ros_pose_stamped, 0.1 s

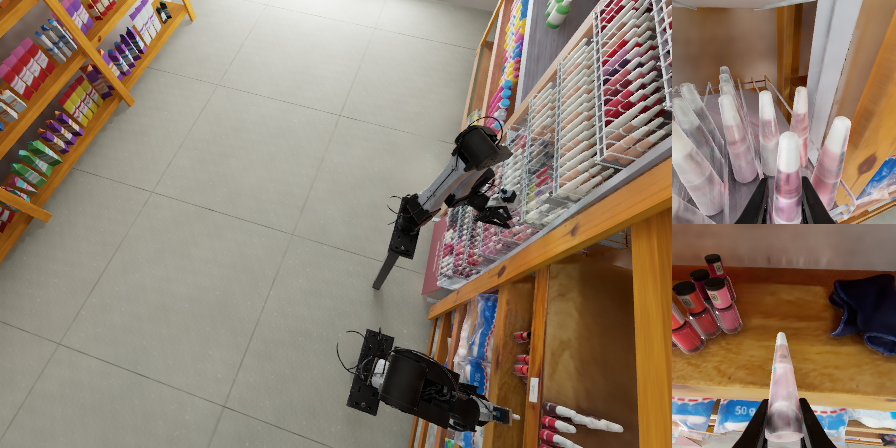R 315 -231 52, 90 7 -44, 8 -100 1, 22. L 296 316 68, 93 -31 -20, -31 -95 1, 24. Camera -101 -240 1019, -12 37 -92, 95 30 0
right_pose: {position: {x: 0.3151, y: -0.2314, z: 0.0521}, orientation: {x: -0.846, y: -0.037, z: -0.531, w: 0.019}}
right_gripper: {position: 0.0223}
left_pose: {position: {x: 0.2962, y: 0.3157, z: 0.0678}, orientation: {x: 0.766, y: -0.118, z: 0.623, w: 0.106}}
left_gripper: {position: 0.0243}

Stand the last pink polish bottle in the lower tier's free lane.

right_pose: {position: {x: 0.2738, y: -0.1743, z: 0.0706}, orientation: {x: -0.859, y: -0.157, z: -0.475, w: 0.111}}
right_gripper: {position: 0.0000}
left_pose: {position: {x: 0.2703, y: 0.3078, z: 0.0722}, orientation: {x: 0.764, y: -0.123, z: 0.617, w: 0.146}}
left_gripper: {position: 0.0231}
